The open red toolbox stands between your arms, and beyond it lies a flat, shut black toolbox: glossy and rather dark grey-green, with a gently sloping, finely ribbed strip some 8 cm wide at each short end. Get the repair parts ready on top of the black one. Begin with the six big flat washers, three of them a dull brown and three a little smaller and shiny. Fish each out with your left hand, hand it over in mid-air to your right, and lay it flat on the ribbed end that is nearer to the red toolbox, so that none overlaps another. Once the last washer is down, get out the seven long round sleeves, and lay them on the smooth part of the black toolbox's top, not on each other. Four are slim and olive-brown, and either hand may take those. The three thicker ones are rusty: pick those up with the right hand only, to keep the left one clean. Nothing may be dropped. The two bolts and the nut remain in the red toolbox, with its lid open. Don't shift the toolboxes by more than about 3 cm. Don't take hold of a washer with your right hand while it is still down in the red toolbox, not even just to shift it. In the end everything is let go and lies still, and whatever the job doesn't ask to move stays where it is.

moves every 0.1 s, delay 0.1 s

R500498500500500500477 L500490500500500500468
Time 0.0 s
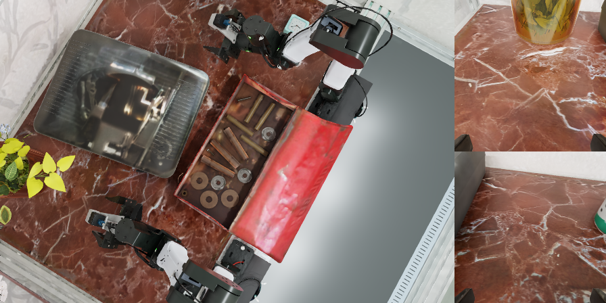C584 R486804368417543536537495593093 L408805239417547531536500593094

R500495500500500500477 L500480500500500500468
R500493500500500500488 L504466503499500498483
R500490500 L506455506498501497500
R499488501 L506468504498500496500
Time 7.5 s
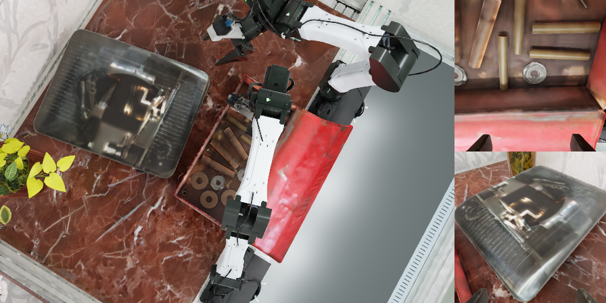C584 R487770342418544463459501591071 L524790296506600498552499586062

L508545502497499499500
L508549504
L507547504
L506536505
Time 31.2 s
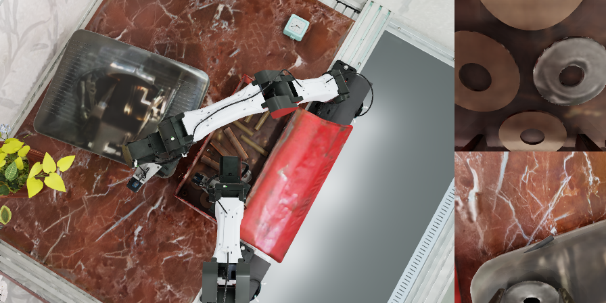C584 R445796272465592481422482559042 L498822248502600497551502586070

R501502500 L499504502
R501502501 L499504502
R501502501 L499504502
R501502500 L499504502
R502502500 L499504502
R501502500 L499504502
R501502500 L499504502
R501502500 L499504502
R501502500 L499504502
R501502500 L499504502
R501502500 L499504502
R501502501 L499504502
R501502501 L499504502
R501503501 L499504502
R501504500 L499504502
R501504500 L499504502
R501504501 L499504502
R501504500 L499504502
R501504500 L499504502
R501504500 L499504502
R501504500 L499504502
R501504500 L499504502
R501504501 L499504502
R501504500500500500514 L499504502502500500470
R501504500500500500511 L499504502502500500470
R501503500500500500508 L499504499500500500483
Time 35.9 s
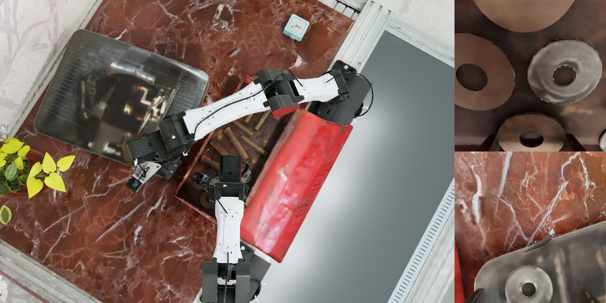C584 R445793272465591479421483559074 L499820249502600498551501586051

R513462524487497507500 L492451503
R508467516488496508500 L491456499
R506473513488495509500 L490456497502501498490
R508478513487495509500 L490455495504502497490
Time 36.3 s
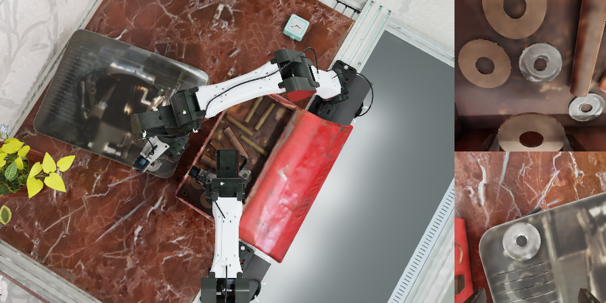C584 R450786282462587470422487561074 L497807252502600500551499586051

R509482513488495508500 L492458497505501496490
R509477519485495510500 L495460502511502492490
R509473522482495513500 L497465504516502488490
R515474527479494514500 L498467507520502486490
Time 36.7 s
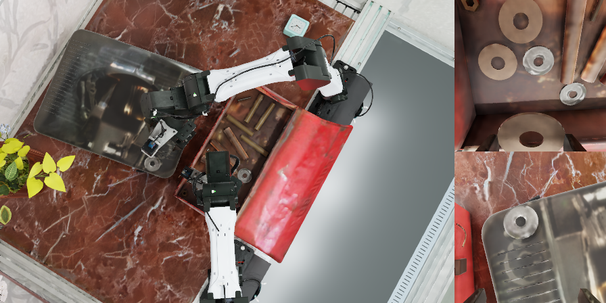C584 R456786290459582460422491562074 L493796253506599509549489586051

R515472529477493516500 L500467512523503485490
R509472517481492515500 L504476512518505488490
R511471514481491515500 L504479515519505488490
R515471515479490516500 L504479518521505488490
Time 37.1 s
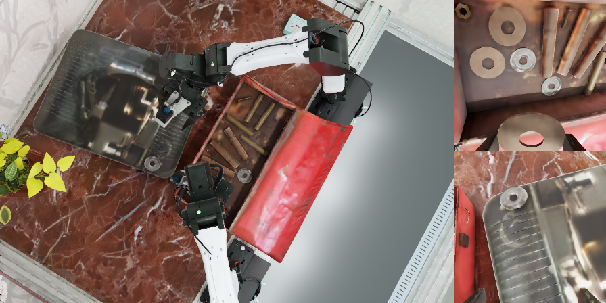C584 R461783302451569446422494563074 L492789254517596524546471584051

R516475511482491513500 L502480516520504490490
R521472514481492514500 L502478518522504489490
R525468511480491515500 L502477521524504488490
R525472505483492513500 L502480519522504490490
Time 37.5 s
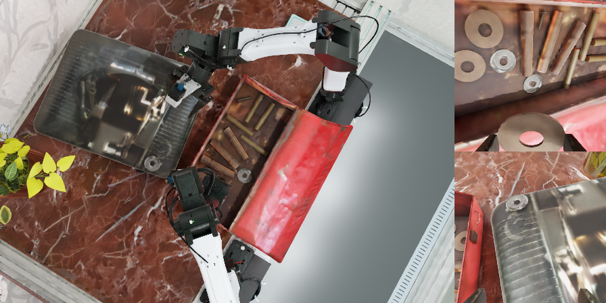C584 R468781309448553433420498560074 L491786257526589538542454579051

R528468500482492514500 L502477521524504490490
R532466492481492514500 L502475523526504490490
R530471490483492511500 L501476521523504491490
R527468485483493511500 L501474523526504490490
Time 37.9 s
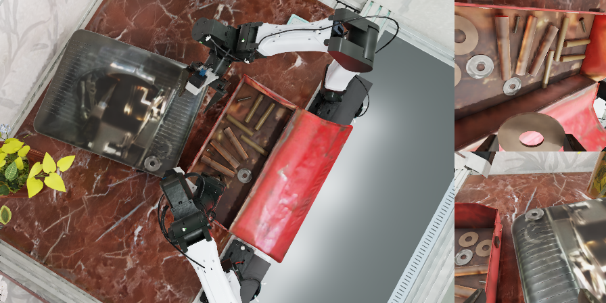C584 R478776309446537424418500557074 L490784261534579551535439571051

R525468480483494512500 L500472526529504489490
R528471475482494510500 L498471528532504488490
R526468473483495511500 L498467529534504488490
R522465471485495511500 L498463531535504488490
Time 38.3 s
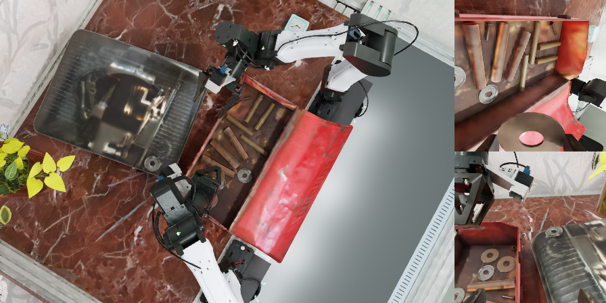C584 R486773304446520418417502555074 L489782266542564565526423558051

R521466471486495511500 L498461531535503487490
R512469474489496509500 L497460531534503488490
R504474478491498508500 L496460529533503489490
R498479487494500506500 L496460527531503491490
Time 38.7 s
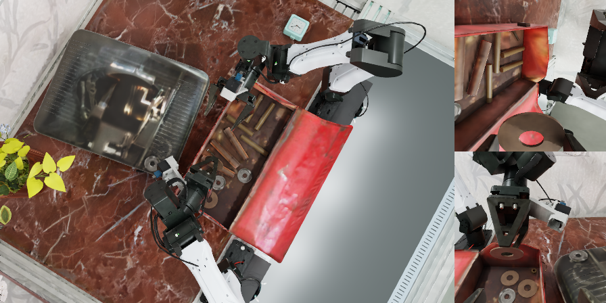C584 R492767295450506414413502550074 L489779274548541578513409539051

R496487495496502503500 L496461524530503493490
R495493500498502501500 L496460522528503494490
R495497500 L497460521527504496490
R496499500 L500461519525504497490
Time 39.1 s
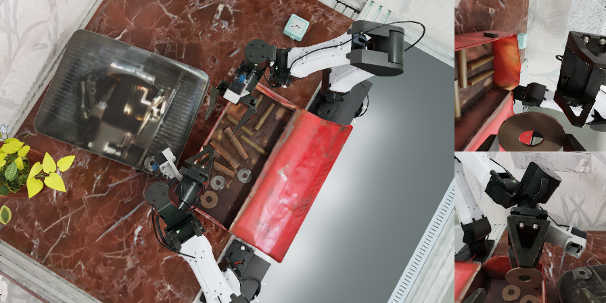C584 R493764293450502413413499550074 L487776281550521584501403524051

R496500500 L503462516524504499490
R496500500 L505465512521504501490
R497500500 L507467509518504503490
R498499500 L507471508515504504490
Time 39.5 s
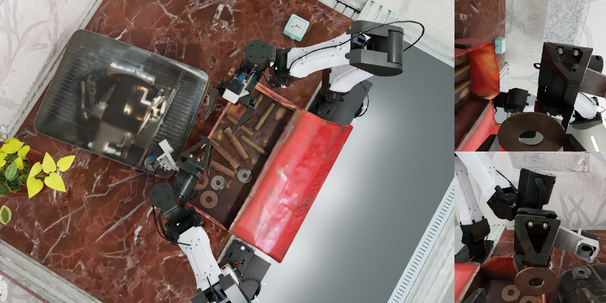C584 R492764293449502414414501551074 L486772286550508586496401512051

R499498500 L508476507512503504490
R499497500 L506481508510502504490
R499497500 L504481507510501504490
R499497500 L502481505510501505490
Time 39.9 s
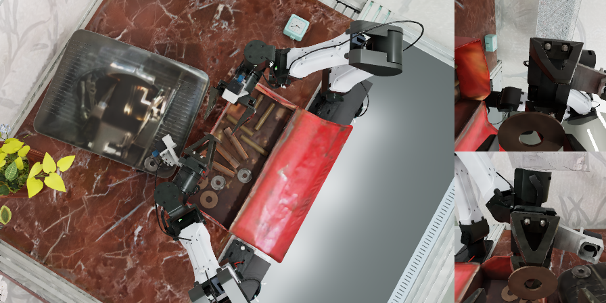C584 R492764293449502414414501551074 L489771287552506585495401510051

R499498500 L501481503510501505490
L501481502509501505490
L501482502509501505490
L501482501508501505490
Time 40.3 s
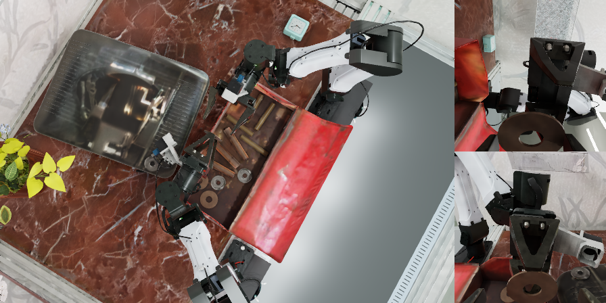C584 R492764293449502414414501551074 L489770288552505585495400508051

L501482501508501505490
L501484501508501504490
L501485501507501504490
L500488500505501503490
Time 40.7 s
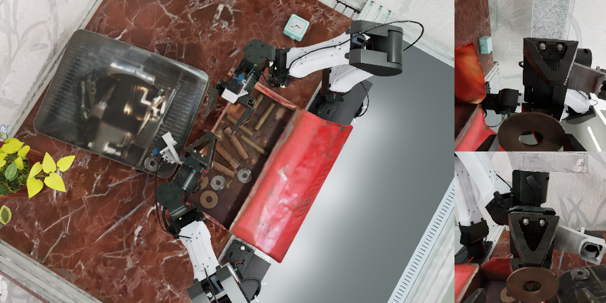C584 R492763293449502414414500551074 L489768289552502585498400503051

L500493500
L500497499
hold
hold
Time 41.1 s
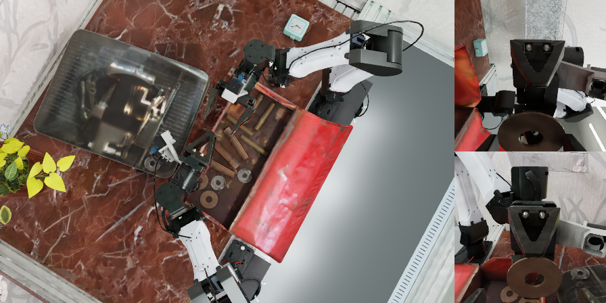C584 R492764293449502414414501551074 L489766289552500585499400501051

hold
hold
L501502499
L501502500
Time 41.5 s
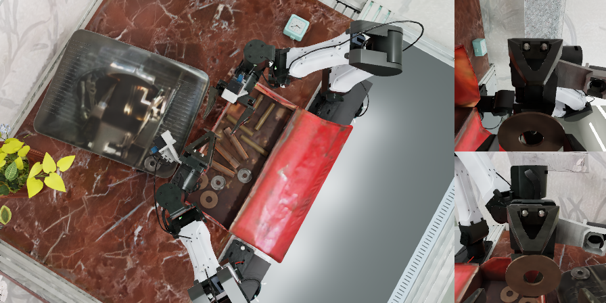C584 R492764293449502414414501551074 L489765289552500585499400501051

L500502500
R497500496
R495501493 L500502500
R494501492 L501502500
R495500495
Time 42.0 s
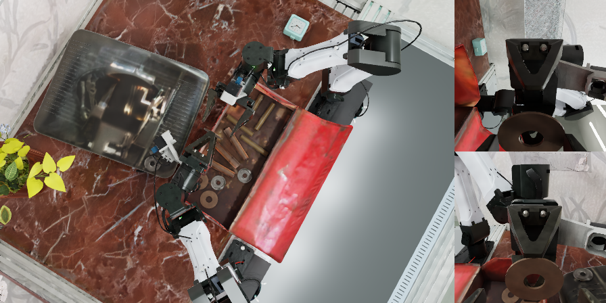C584 R491764291451503413413502549074 L489765289553500585499400501051

R495498496
R494498495
R494498494
R493498494
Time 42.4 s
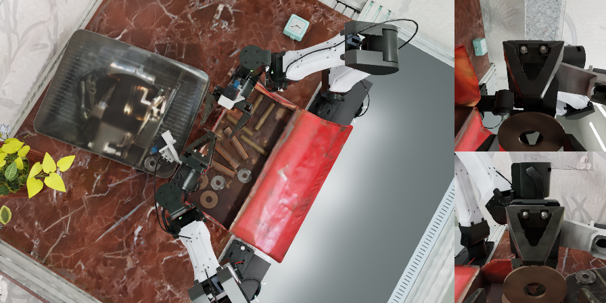C584 R490765289451503413413502549074 L489766289553500585499400501051

R495497497
R496497499
R498497501
R499497501
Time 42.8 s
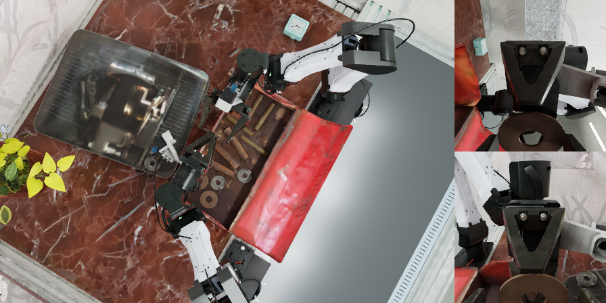C584 R489765288450503413413502550074 L489766289553501585499400501051

R499497501
R499497501
R499498500
R500498500
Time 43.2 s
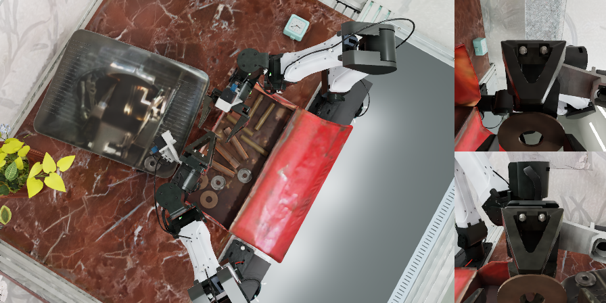C584 R488764288450503414414501550074 L489766289553501585499400501051

hold
hold
hold
hold
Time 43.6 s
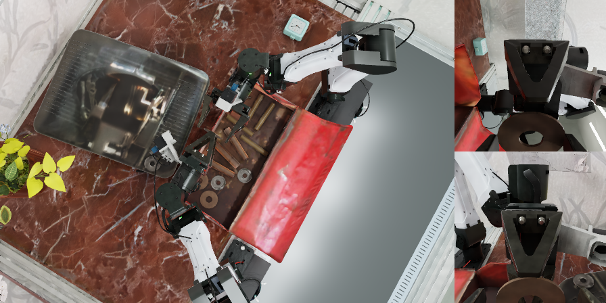C584 R488764288449502414414500551074 L489766289553501585499400501051

hold
R500501500500500499466
R500501500500500499466
R500501500500500499483
R500501500500501499491
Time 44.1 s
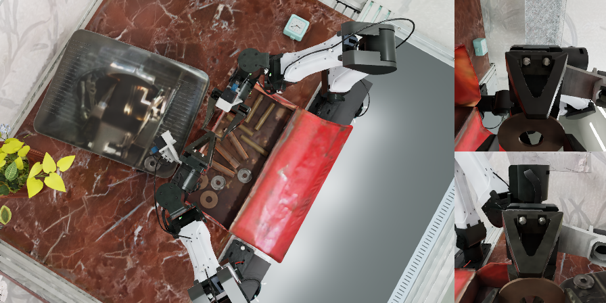C584 R488764288450502414414500550050 L489766289552501585499400501051

R500501500500500499491
R500501500500500499491
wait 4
L500500500500500500514
L500500500500500500512
L500500500500500500508
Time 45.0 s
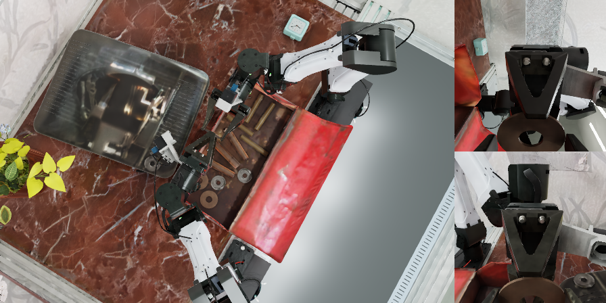C584 R488764288449503414414502551050 L489766289552501585499400502062

hold
R501497500
R501497500
R501497500
R501498500
R506498509 L495500492499500501500
R510498517 L491500484498500501500
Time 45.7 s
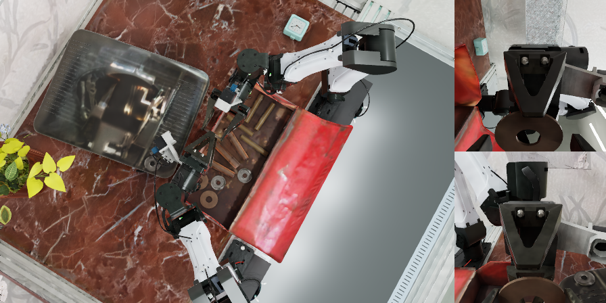C584 R488765288449503414414502551050 L489766289552501585499400502062

R509501526504501499490 L494504478494501503500
R507506529507501496490 L496509475491501504500
R500512526510500493490 L501516476487503505500
R493515522511499492490 L502520478485503504500
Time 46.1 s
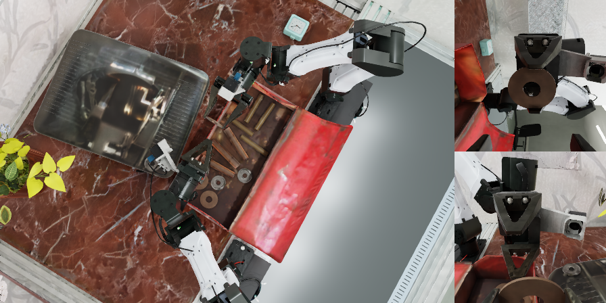C584 R489763298446507416416499554050 L487766282551507586505400505062

R489518520513499491490 L503520479484503505500
R489523519513499489490 L504519478484502505500
R486528520515500486490 L506520476482502506500
R484532520517501485490 L505522474480502507500
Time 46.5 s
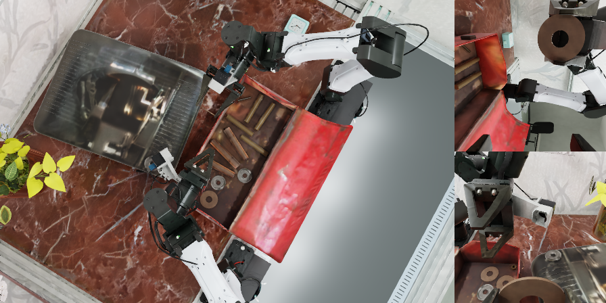C584 R484763303445519419417496555050 L488770277551520583511402517062

R481533520519502484490 L507526474477501509500
R480534519521503483490 L509529472474501511500
R478534514522503482490 L513531474473501512500
R478534508523503482490 L516531477472501512500
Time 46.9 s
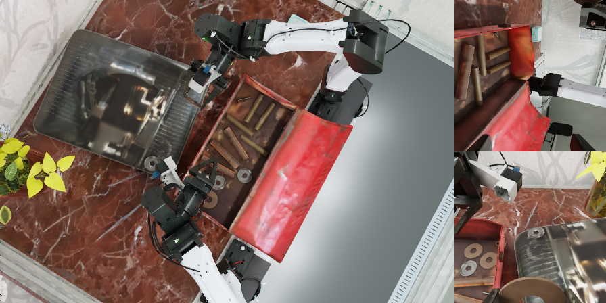C584 R473768310445542428419494558050 L490776269548544576523410538062

R479532497524503482490 L518531481472500513500
R481531490524504482490 L516531485472499513500
R483528485524505482490 L513528489473498514500
R483526484524506483490 L510527493473496514500
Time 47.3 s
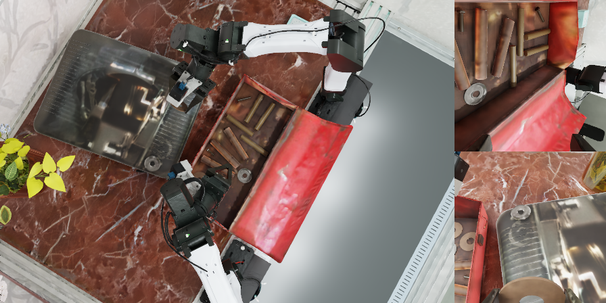C584 R464772306451564441419490557050 L498785265544567559537426556062

R485525482524507482490 L509527497473495514500
R487524481524508482490 L509528498472494514500
R489525482523508482490 L509528499472493515500
R492525484522509483490 L508528499473493515500
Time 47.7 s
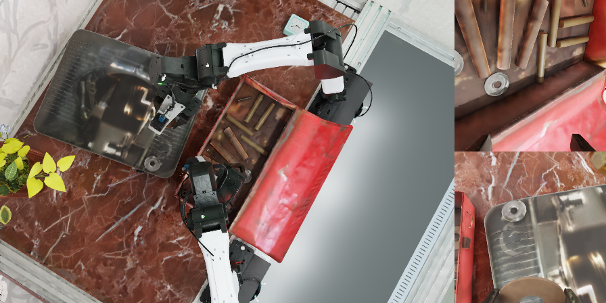C584 R456774295456580459419485557050 L504793265534585539548448571062

R494528487521508483490 L507529498473492515500
R495529488520508483490 L506531497474492516500
R496533488519508484490 L505534496474493516500
R498535490518507486490 L503535494475494516500
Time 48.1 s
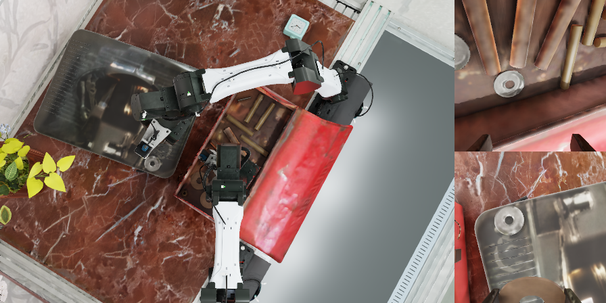C584 R450778287462590477421482558050 L510803267521596518553473580062

R504532496514506487490 L499526493480494513500
R506532502511505489490 L496522492485494510500
R507530506509504491490 L494518492488495508500
R505528505508503493490 L494518492489496507500
